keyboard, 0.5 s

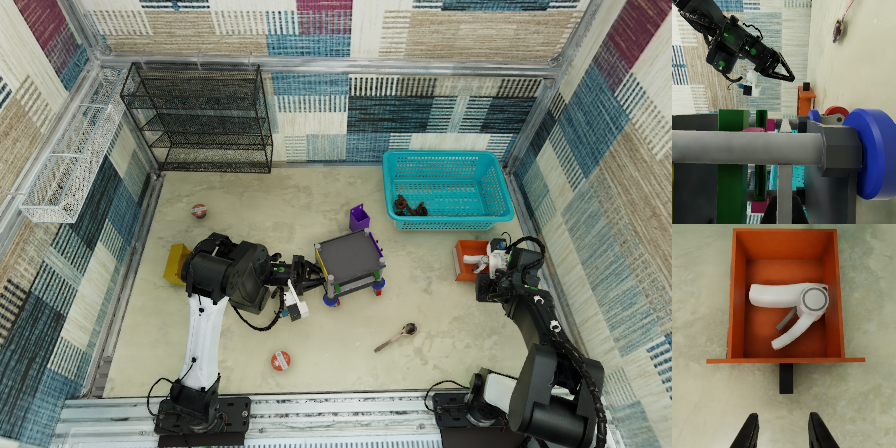R 392 913 458, 2 82 57, 100 -1 -3, 30. L -7 904 468, 100 0 -5, 0 100 -1, 6. Camera 982, 1 82 57, 100 -1 0

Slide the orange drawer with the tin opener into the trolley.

L> x6
